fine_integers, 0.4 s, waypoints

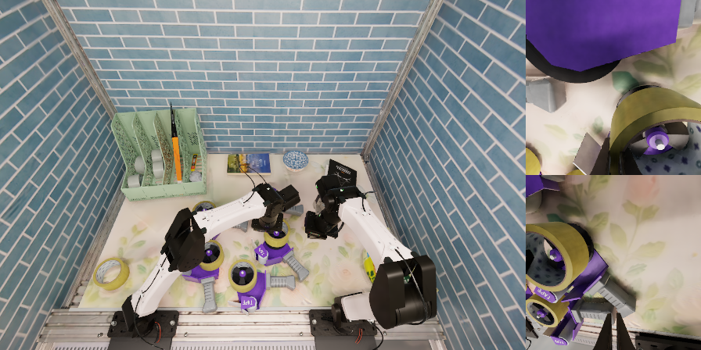R 234 -219 131, 3 26 -97, -17 -95 -26, 5. L 289 -71 76, 18 4 -98, -12 -99 -6, 8. Camera -124 -48 880, 64 -1 -77, -1 -100 1
23434,-21865,13096,-28670,2474,-165,482,28885,-7128,7630,-30714,1998,-2720,774

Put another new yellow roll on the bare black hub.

23472,-21874,13081,-28707,2468,-118,400,28697,-7319,7137,-30706,2049,-2688,2846
